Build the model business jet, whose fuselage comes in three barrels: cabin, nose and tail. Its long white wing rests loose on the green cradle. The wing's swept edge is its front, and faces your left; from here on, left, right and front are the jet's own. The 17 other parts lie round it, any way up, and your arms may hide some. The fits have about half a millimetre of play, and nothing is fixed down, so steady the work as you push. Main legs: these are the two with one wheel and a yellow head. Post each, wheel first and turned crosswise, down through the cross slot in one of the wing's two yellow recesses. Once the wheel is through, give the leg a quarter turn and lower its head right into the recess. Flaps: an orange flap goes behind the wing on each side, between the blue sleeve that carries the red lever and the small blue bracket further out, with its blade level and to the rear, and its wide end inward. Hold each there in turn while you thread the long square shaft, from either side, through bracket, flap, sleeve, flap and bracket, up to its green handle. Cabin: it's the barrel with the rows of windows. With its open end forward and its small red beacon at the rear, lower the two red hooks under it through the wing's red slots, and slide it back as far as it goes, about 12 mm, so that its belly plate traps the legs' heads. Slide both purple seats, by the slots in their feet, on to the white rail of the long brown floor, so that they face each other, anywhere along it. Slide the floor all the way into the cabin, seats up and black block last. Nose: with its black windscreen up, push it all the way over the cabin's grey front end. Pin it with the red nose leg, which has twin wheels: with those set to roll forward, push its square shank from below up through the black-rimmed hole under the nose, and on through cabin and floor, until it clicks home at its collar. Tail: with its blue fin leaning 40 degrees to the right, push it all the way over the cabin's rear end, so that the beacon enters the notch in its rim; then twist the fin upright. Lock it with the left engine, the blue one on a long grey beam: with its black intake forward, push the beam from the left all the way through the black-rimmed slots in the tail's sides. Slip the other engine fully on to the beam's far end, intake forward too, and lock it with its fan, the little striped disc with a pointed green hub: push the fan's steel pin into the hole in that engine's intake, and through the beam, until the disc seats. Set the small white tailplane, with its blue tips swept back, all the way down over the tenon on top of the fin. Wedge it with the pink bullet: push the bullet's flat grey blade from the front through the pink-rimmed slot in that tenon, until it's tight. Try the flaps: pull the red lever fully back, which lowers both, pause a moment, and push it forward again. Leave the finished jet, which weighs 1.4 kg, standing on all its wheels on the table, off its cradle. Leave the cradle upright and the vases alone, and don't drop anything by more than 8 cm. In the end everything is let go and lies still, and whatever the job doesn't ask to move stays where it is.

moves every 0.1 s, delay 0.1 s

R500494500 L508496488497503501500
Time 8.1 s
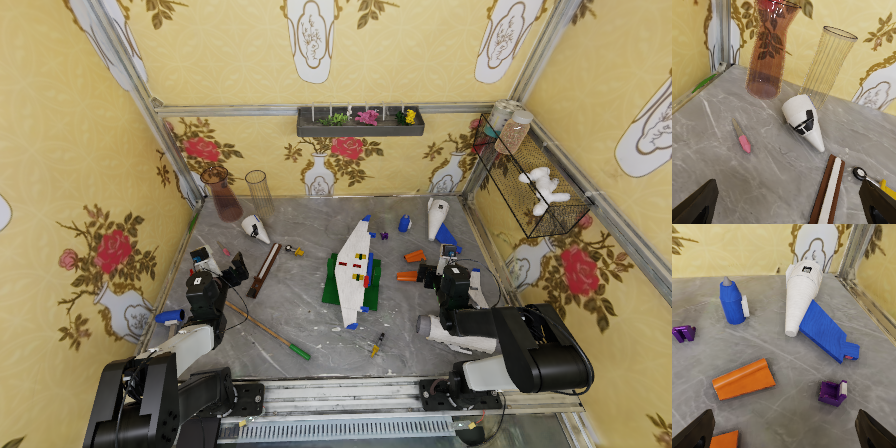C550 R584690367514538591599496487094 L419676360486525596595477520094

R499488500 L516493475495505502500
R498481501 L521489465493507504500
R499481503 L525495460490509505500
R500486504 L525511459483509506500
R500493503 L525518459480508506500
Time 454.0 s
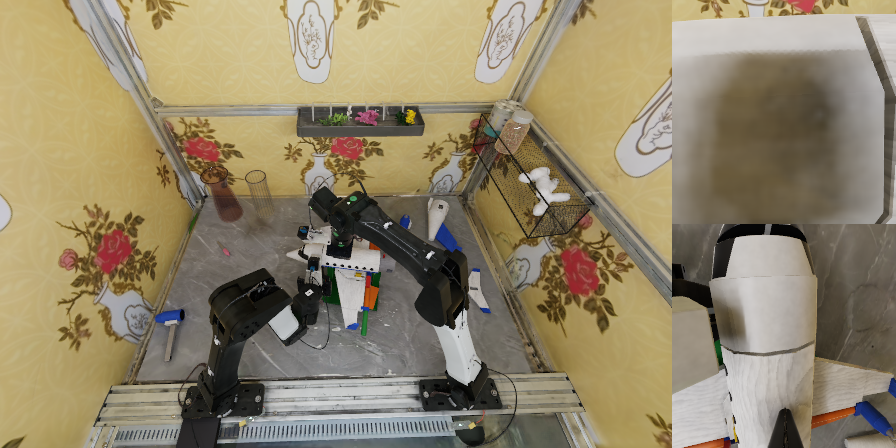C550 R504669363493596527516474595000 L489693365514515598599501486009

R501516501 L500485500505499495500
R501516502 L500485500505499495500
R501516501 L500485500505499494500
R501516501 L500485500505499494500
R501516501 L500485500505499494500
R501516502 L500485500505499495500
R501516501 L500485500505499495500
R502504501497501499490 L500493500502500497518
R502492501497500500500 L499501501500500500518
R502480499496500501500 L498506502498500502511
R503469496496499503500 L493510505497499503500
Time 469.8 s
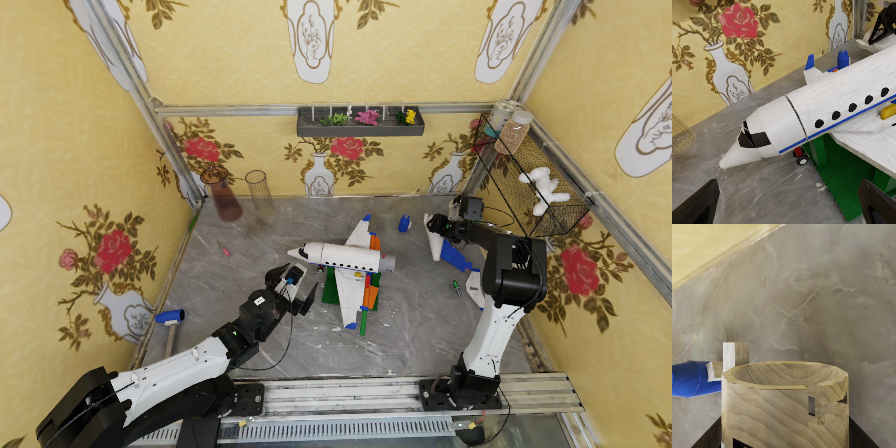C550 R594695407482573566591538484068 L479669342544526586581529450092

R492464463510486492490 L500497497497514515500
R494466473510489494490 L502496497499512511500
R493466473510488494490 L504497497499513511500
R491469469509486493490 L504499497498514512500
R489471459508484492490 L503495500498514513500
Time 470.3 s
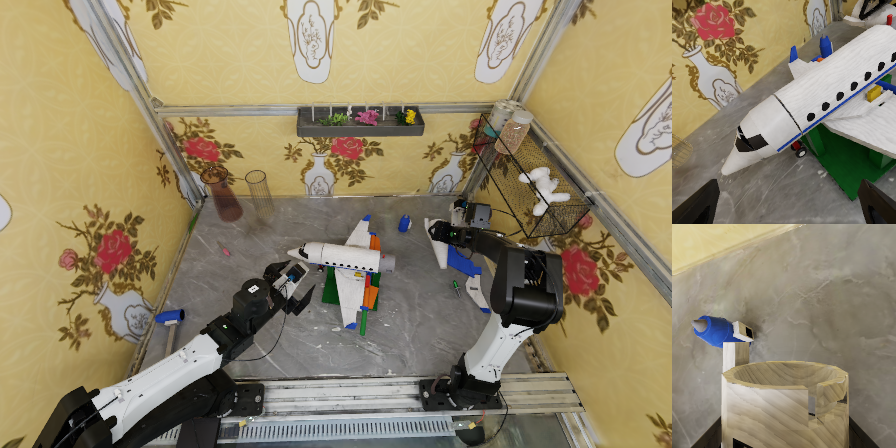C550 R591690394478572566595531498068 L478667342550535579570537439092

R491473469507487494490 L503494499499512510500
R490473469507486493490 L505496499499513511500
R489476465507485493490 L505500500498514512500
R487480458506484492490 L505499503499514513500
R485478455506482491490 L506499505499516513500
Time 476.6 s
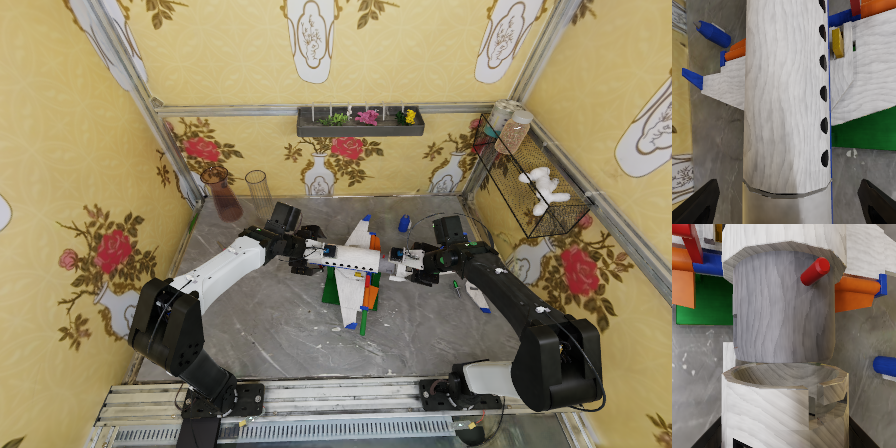C550 R556679354462585538517466593068 L493673362558575532485549414092

R498501501 L510514507
R498501501 L508513506
L507512504
L505512504
R501502501 L505512503
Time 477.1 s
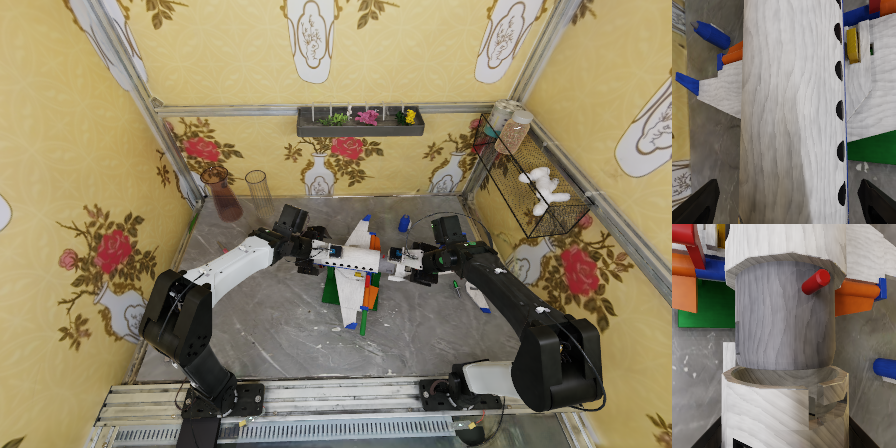C550 R555679354462584538517466593068 L496676365559574533485550415092

R501502501 L505513503
R501501501 L505512502
L503510501
L501508500
L500506500
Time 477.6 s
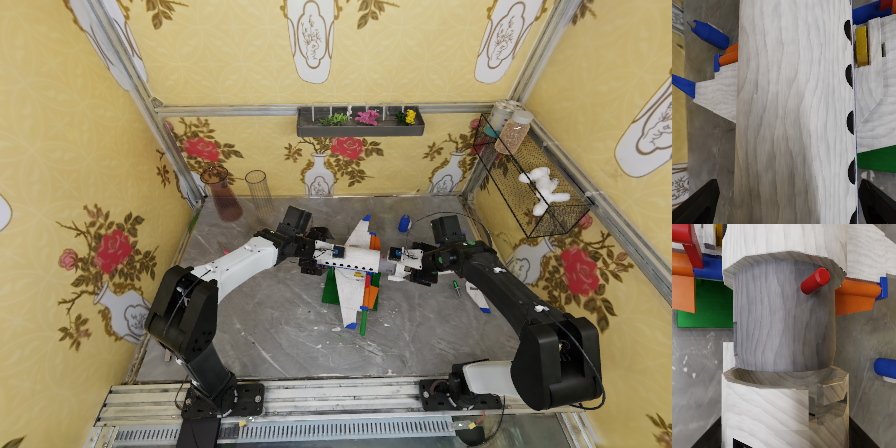C550 R555679354462585538517466593068 L497678366559574533486550415092

L500507499
L500507499
L499507499
L499507499500500502461
L499507498499500502461
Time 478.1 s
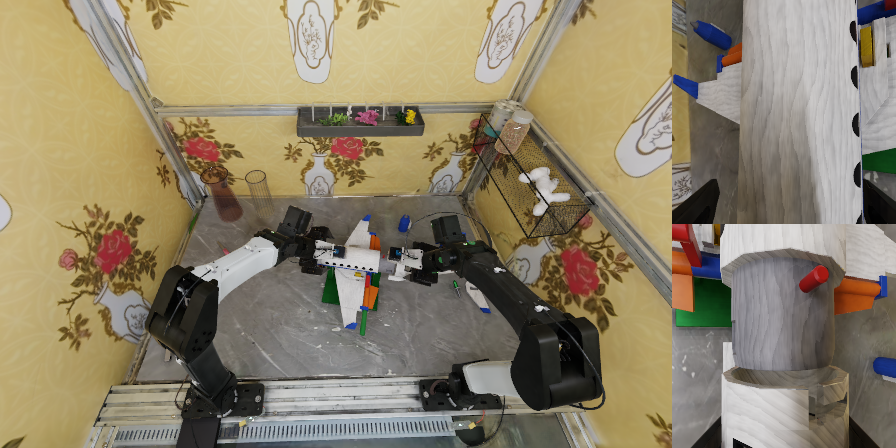C550 R555679355463585538517466593068 L498679366558574534486550415075

L499505499500500501479
L500502502501500500486
L499502502501500501486
L500502502501500501486
L500502502
L499502502
L499502502
L500502502
L500502502
L500502502
L500502502
L500502501
L500502501
L500502502
L500502501
L500502501
L500502502
R499501500 L500502501
R497501500 L500502501
R496501500 L500502502
R496500501 L500502502
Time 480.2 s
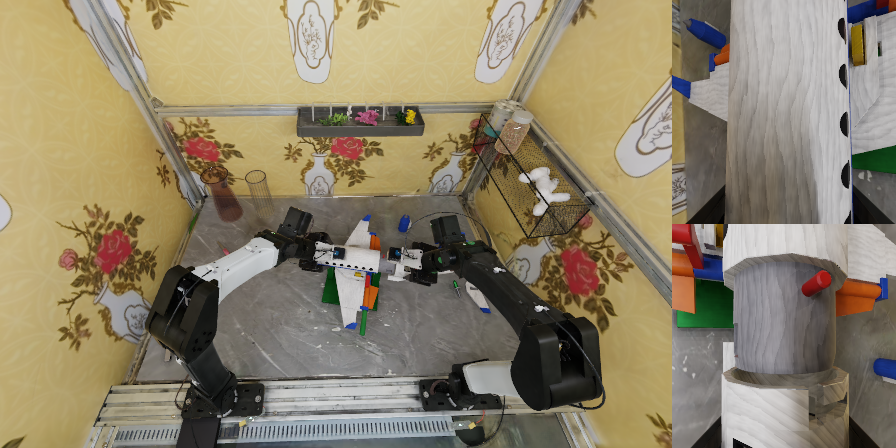C550 R554679354462585537516466593068 L497679365558574533485549414068

R496500502 L500502501
R496500503 L500502501
R496500503 L500502502
R496500502 L500502502
R496500502 L500502501
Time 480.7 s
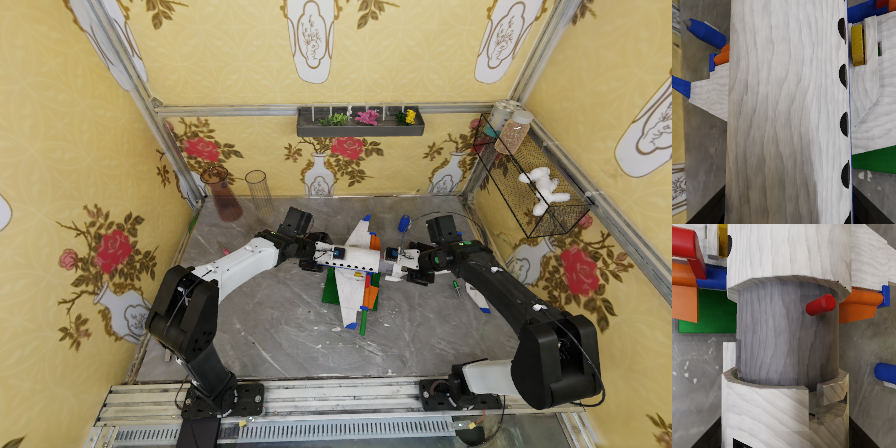C550 R553679355463585537516466593068 L497679365558574533485549414068

R496500502 L500502502
R497501502 L500502501
R498501501 L500502501
L500502501
L500502501
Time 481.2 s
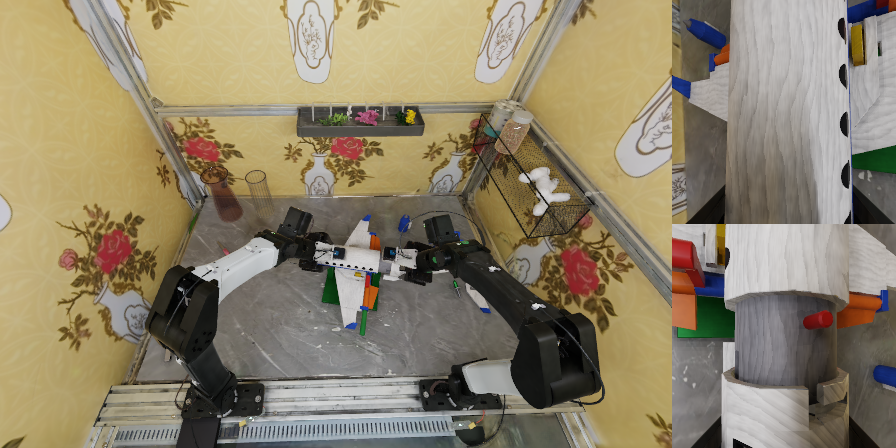C550 R552679355463585538516466593068 L497679365558574533485549414068

L500502501
L500502501
L500502501
L500502501
L500502501
L500502501
L500502501
L500502501
L500502501
R494501502 L500502501
R487501503 L500502501
R488501503 L500502501
R489501503 L500502501
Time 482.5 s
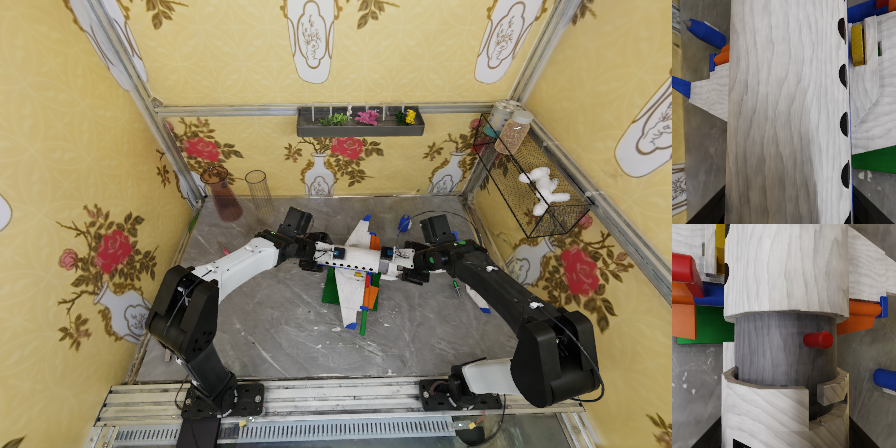C550 R548679356462584538516466593068 L497679365558574533485549414068

R491501502 L500502501
R490501502 L500502501
R492501502 L500502501
R490500502 L501502501
R488500503 L501502501
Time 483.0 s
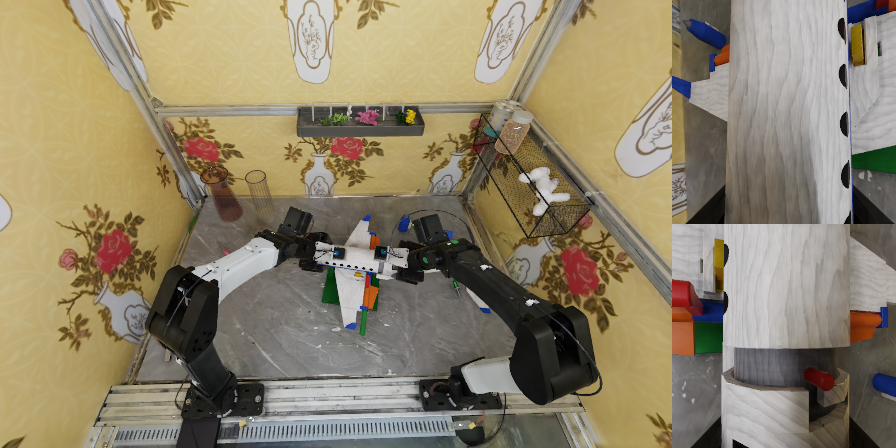C550 R546679356464585538516465592068 L498679365558574533485549414068

R490500503 L501502501
R490499503500499503490 L502502501
R489499503500499503490 L502502501
R490499503500499503490 L502502501
R490499503500499503490 L502502501
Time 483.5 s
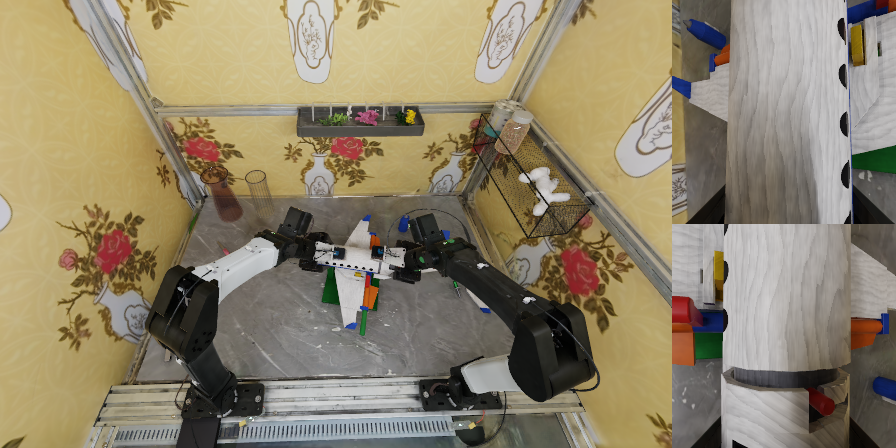C550 R544679356464585538516466593068 L498679365558574533485549414068

R492499502500499503490 L502502501
R492499502500499503490 L502502501
R492499502500499503490 L502502501
R492499502500499503490 L502502501
R493499502500499503490 L502502501
R493499502501499503490 L502502501
R493499502501499503490 L502502501
R493499502501499503490 L502502501
R493499502501499503490 L502502501
R493499502 L502502501
R494499502 L502502501
R494499502 L502502501
R493499502 L502502501
R493499502 L502502501
R494499502 L502502501
R491497502501498504490 L504502501
R489496502501497505490 L506502500
R489496502501497505490 L506502500
R490496502501497505490 L506502500
R490496502501498505490 L506502500
R490496502501498505490 L506502501
R490496502501498505490 L506502501
R490496502502498505490 L506502501
R490496502502498505490 L506502500
R490496502501498505490 L506502500
R490496502501498505490 L506502501
R490496502501498505490 L506502501
R490496502501498505490 L506502500
R490496502501498505490 L506502500
R490496502501498505490 L506502501
R493497502501498504490 L504502501
R496498502501499504490 L502502502
R499498502501499503490 L501502502
R502499502500500503490 L500502503
R504500501 L499502503
R506500501500500502490 L498502503
R505501500 L498502503
R504501500 L498502503
R504501500 L499502503
R504501500 L499502502
R504501500 L499502502
R504501500 L498502503
R504501500 L498502503
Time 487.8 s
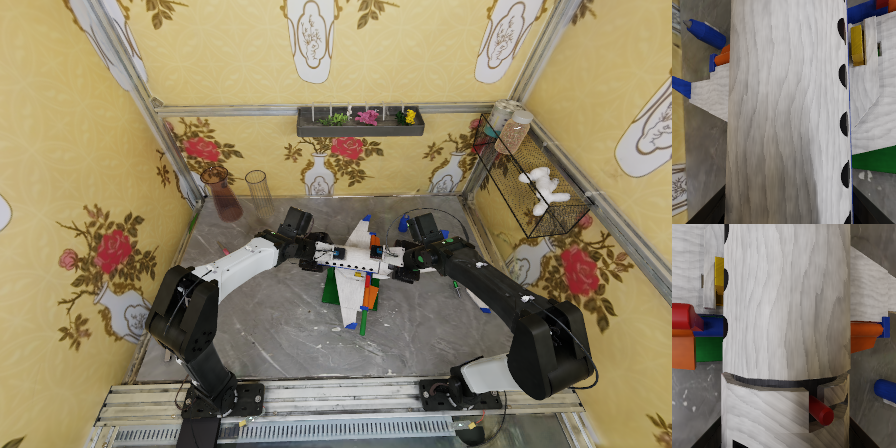C550 R544679356463585537516466593068 L498679365558574533485549414068

R504501499 L498502503
R504501500 L499502502
R504501499 L499502502
R504500499 L498503503
R504500499 L498502503
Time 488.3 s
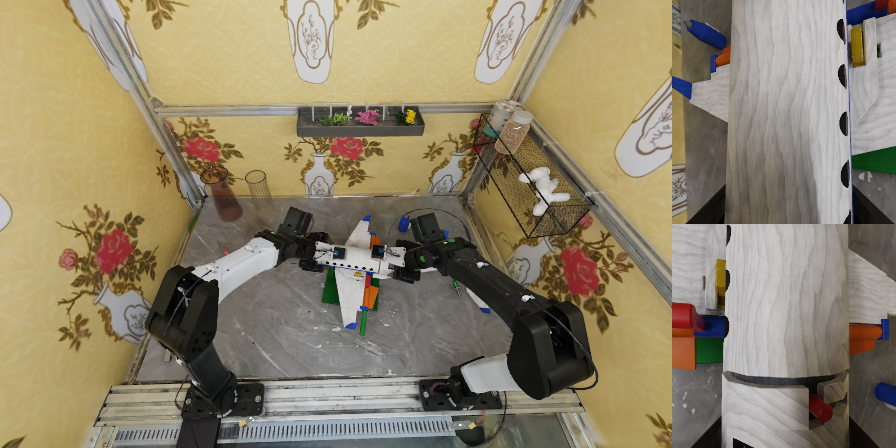C550 R544679356461584537516467593068 L498679365558574533485550414068

R503500499 L498502503
R503500499 L498503502
R503500499 L498503503
R503500499 L498503503
R503500499 L498503503
R503500499 L498503503
R503500499 L498503503
R503500499 L498503502
R499499499 L498503502
R496498499500500500490 L498503503
R495498499 L498503503
R493497500501499500490 L501503501
R490496500 L504503500
R489495501502498501490 L505503501
R487494502502498502490 L507503501
R487494503502497502490 L506503501
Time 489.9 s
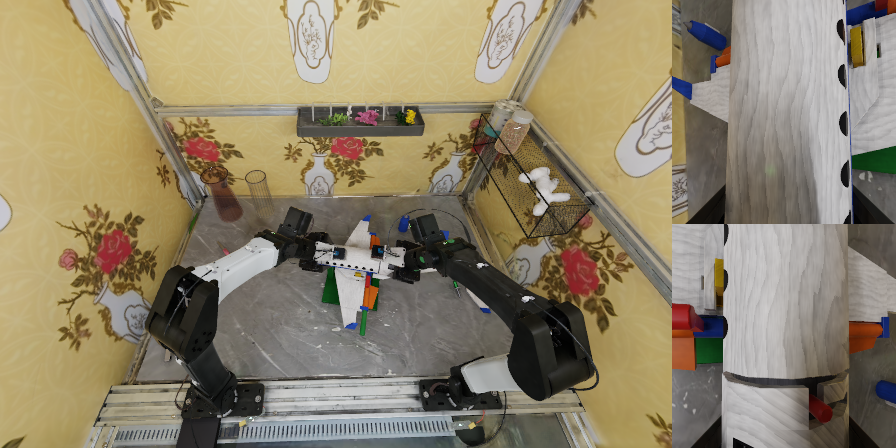C550 R544679356462585537517467593068 L498679365558574533485550415068

R488494503502497502490 L506503501
R488494503502497502490 L506503501
R487494503502497502490 L506503501
R487494503502497502490 L506503501
R488494503502497502490 L506503501
R488494503502497502490 L506503501
R491494503502497502490 L506503501
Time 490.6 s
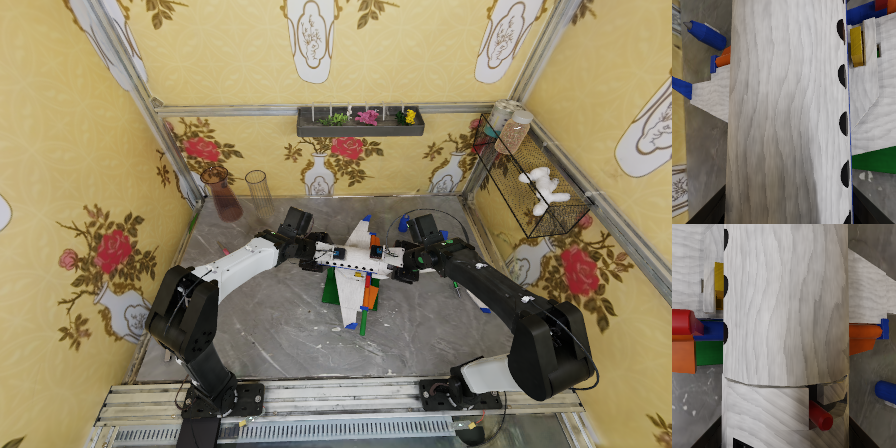C550 R543679356463585538517466592068 L498679365558574533485550415068

R492494502501497502490 L506503501
R492495502501497502490 L506503501
R492495502502497503490 L506502501
R492495502502497503490 L506502501
R493495502502497503490 L507502501
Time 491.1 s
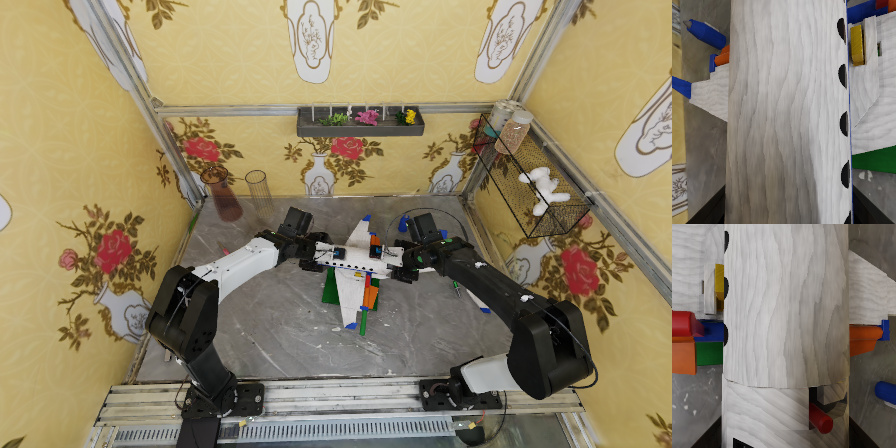C550 R543679356463585537517467593068 L498679365558575533485550415068

R493496502502497503490 L507502501
R493496502502498503490 L507502501
R493496502502498503490 L507502501
R493496502502498503490 L507502501
R493496502502498503490 L507502501
R493496502502498503490 L507502501
R493496502502498503490 L507502501
R493496502502498503490 L507502501
R493496502502498503490 L507502501
R495498502501499501490 L507502501
R498500501500500500490 L507502501
R498500501 L507502501
R498500501504500500490 L507502501
R499501501508500499490 L507502500
R499501501512500498490 L507502501
R499501501516500498490 L507502501
R499501501517500497490 L507502501
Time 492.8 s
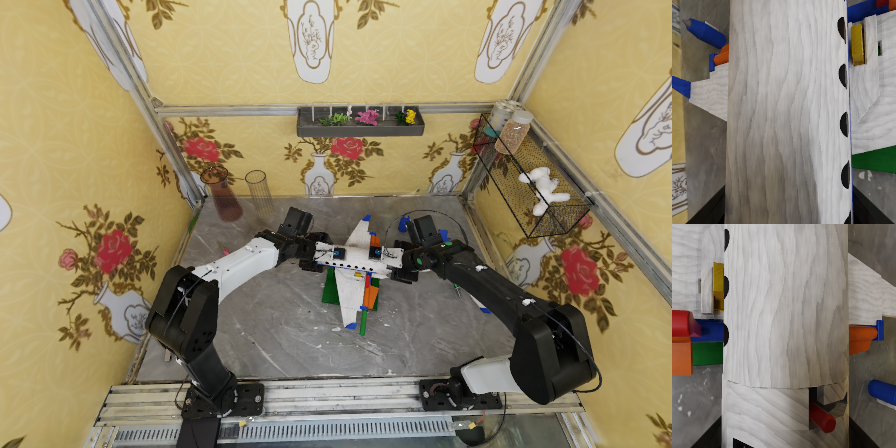C550 R543679356465583544516459590068 L498679365558575533485550414068

R500501502517500497490 L507502501
R500501502516500498490 L507502500
R500501502516500498490 L507502500
R500501502516500498490 L507502501
R500501502517500497490 L507502501
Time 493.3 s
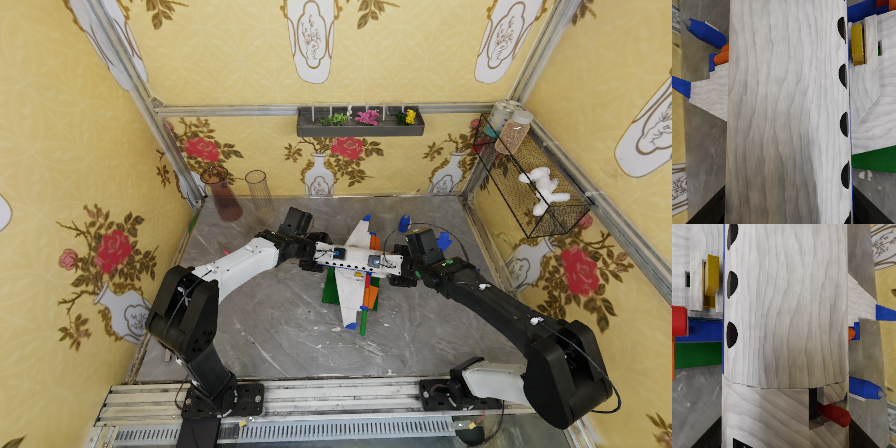C550 R543679357467575558514443581068 L498679365558575533485550415068

R500501502513500498490 L507502501
R500501501508500499490 L507502501
R500501501505500500490 L507502500
R500502501504500500490 L507502501
R500502501504500500490 L507502501
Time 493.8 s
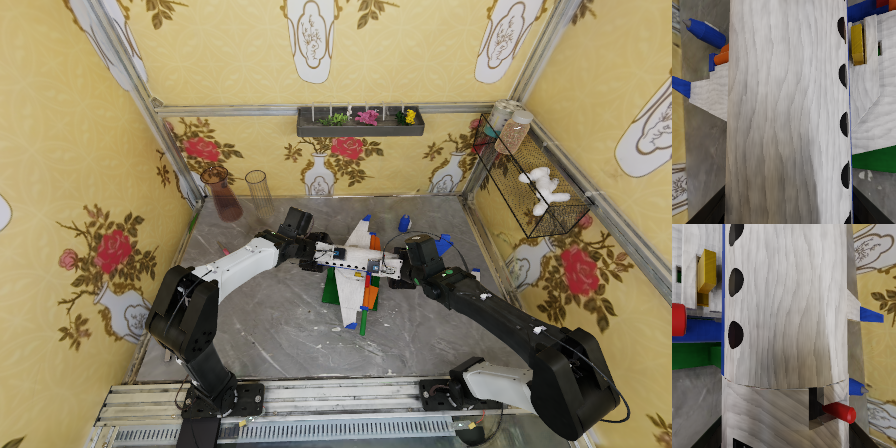C550 R543679357468570564513437576068 L498679365558575533485550415068

R500501501504500500490 L507502500
R500501501504500500490 L507502500
R500501501504500500490 L507502501
R500501501504500500490 L507502501
R500501501504500500490 L507502500
R500501501504500500490 L507502500
R500502501504500500490 L507502501
R500501501504500500490 L507502501
R501501501508500499490 L507502501
R502501501512500498490 L507502500
R503501501516500498490 L507502501
R504500501517500497490 L507502501
R503500502517501497490 L507502501
R503500501517501497490 L507502501
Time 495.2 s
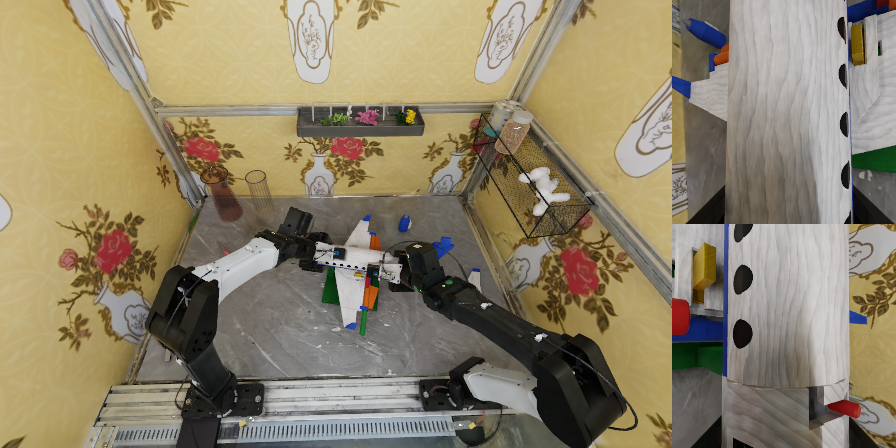C550 R543679357469561573511426566068 L498679365558575533485550415068

R504500501517501497490 L507502500
R504500501517501497490 L507502501
R504500501517501497490 L507502501
R504499501517501497490 L507502501
R504500501513501498490 L507502501
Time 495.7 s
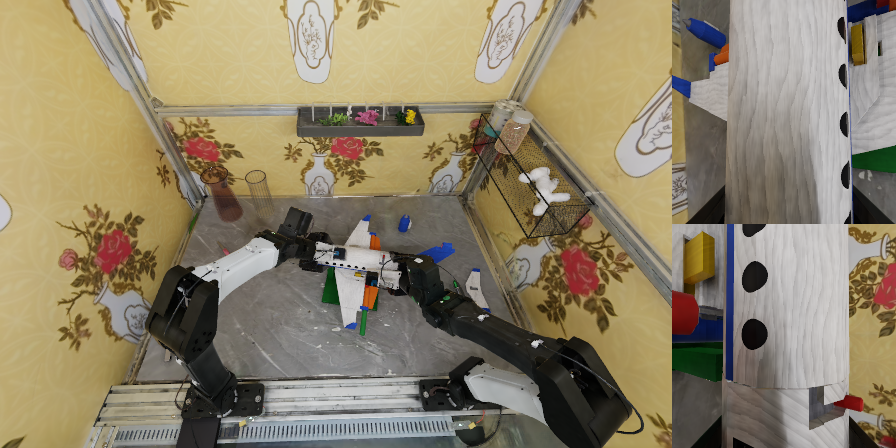C550 R543678358471547583508414551068 L498679365558575533485550414068

R504500501508501499490 L507502501
R504500501505501499490 L507502501
R503501500504501499490 L507502501
R503500500504501499490 L507502501
R503500500504501499490 L507502501
R503501500504501499490 L507502501
R503500500504501499490 L507502501
R503500501504501499490 L507502501
R504500501504501499490 L507502501
R504501500504501499490 L507502501
R503501500504501499490 L507502501
R504501500504501499490 L507502501
R502501500502501500526 L503501501500500499518
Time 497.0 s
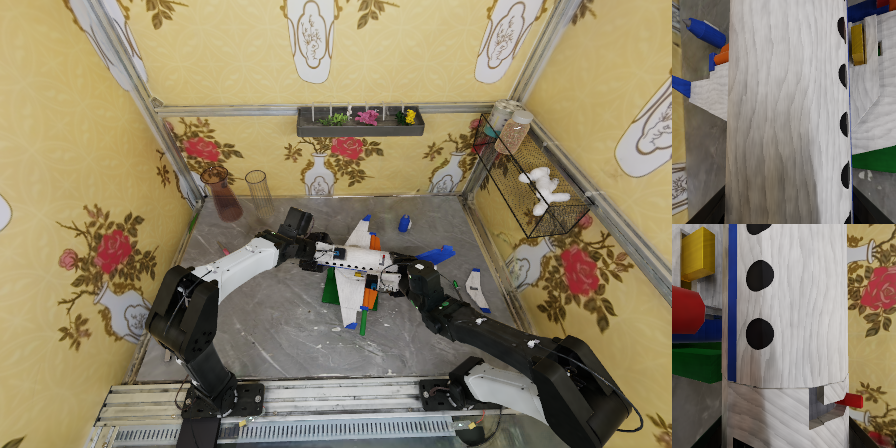C550 R543678358471544585508412548068 L498679365558575533485550414068

R501501500500500500526 L499499502500500500518
R504503500499502499518 L499499501500500500514
R516512501496506496500 L498494497
R519516501496508494500 L495487493
R520515501496508494500 L490482491
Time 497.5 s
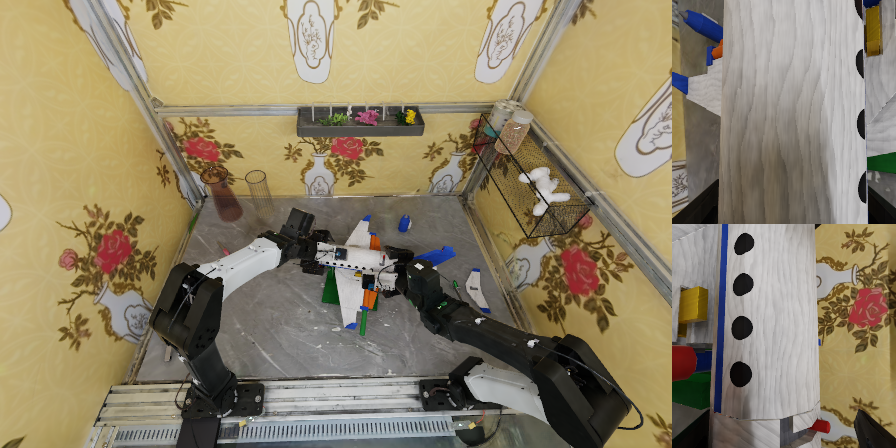C550 R538675357463539584508411545093 L498681367556575535485551415084

R524509492496509494500 L487477488
R527503483496509495500 L486473485
R527497475496508495500 L483468484498501498500
R528496471496508495500 L482468483498501497500
R528500471495508495500 L483469482497501497500
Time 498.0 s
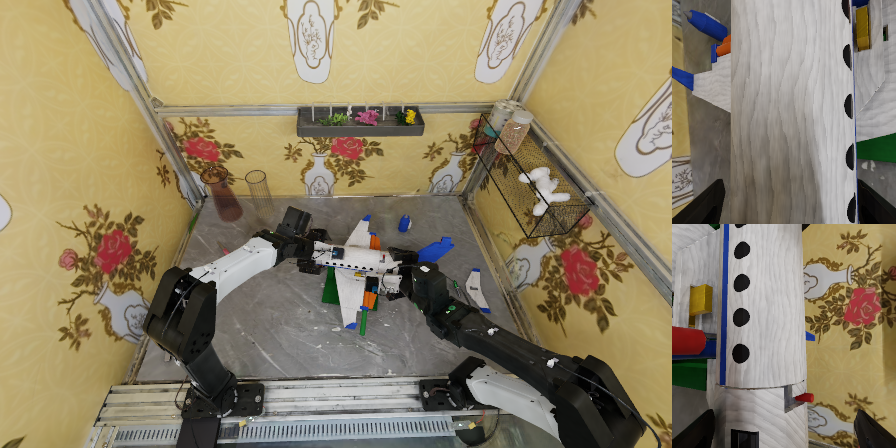C550 R541668352463536586510410542093 L494678366555576536485551415084

R527507470492508494500 L484469481497502497500
R523516478491507493500 L479467476494496496500
R520521487491507493500 L473463472492490496500
R517521495492508494500 L468462470489483495500
R515518498493507495500 L464466468486479495500
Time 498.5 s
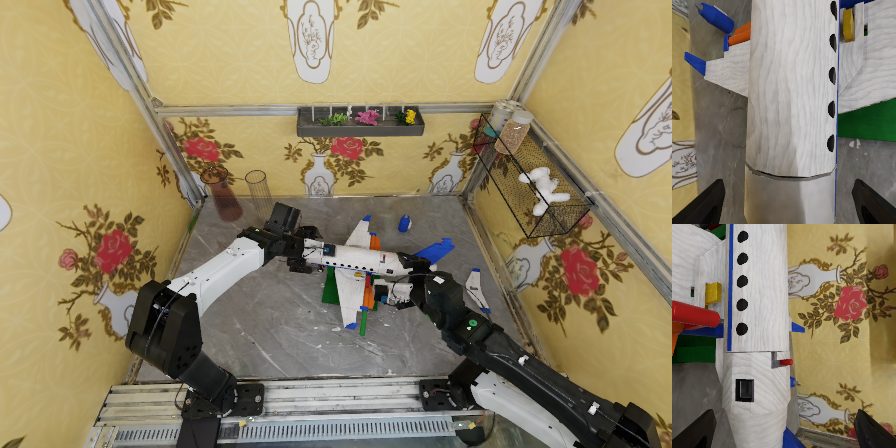C550 R544665345464538585509411544093 L487669362553575538492550414084

R514516499495507495500 L462475468484475496500
R513513499496506496500 L461481468482474497500
R512511500497506497500 L461484467482473497500
R509508500497504498500 L460483468483472496500
R506506500498503499500 L460482469484471496500
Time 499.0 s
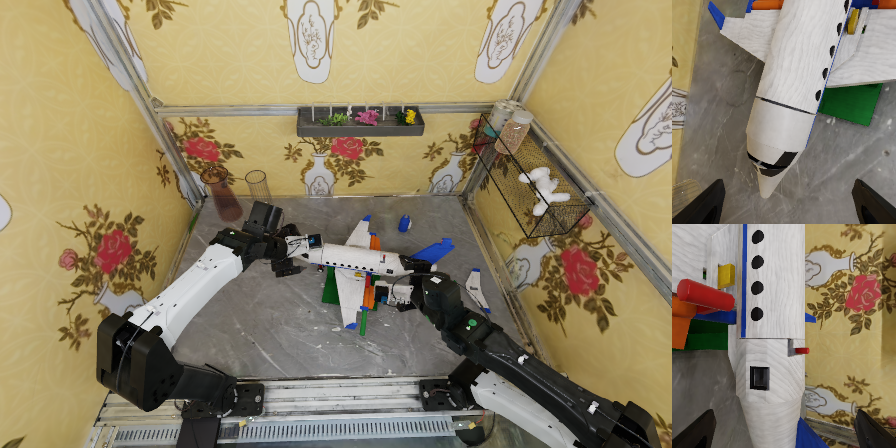C550 R546668345469543585508412547093 L476662354544579542520537409084

R503504499 L461483469485471496500
R502502500 L462484469486471496500
L462484470487471495500
L462484471488471495500
L462484471488470495500
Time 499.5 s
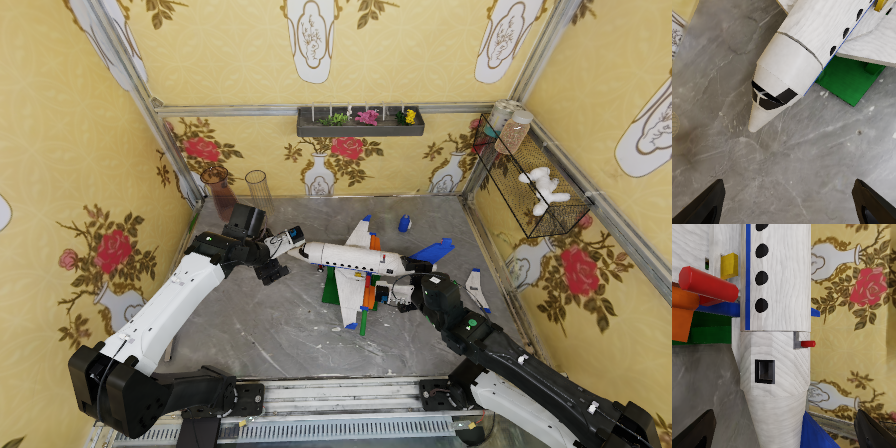C550 R547669344471544585508413548093 L463658348531584545551525418084

L464485471489471495477
L464485472490471495477
L474485477493478495487
L476485478495480495500
L479485479495481495500
